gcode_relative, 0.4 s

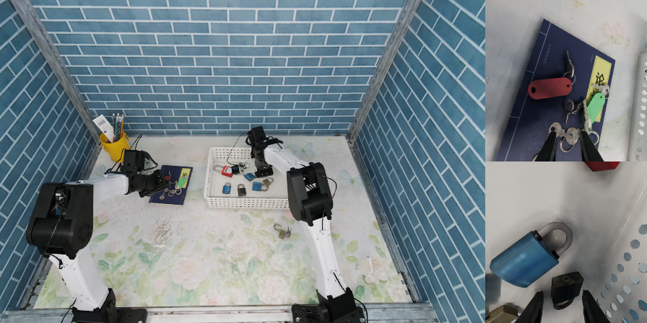R 538 -145 25, 39 -2 -92, 90 19 38, 42. L 445 226 51, 52 -30 -80, 19 -87 45, 24. Camera -130 -51 868, 64 -2 -77, -1 -100 1

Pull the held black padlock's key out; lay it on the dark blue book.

T1 G91 G1 X0.7 Y-1.0 Z12.1 A0.0 B-0.1 C0.0 S42.1
T2 G91 G1 X-3.1 Y1.0 Z11.6 A0.0 B0.0 C-0.3 S25.1
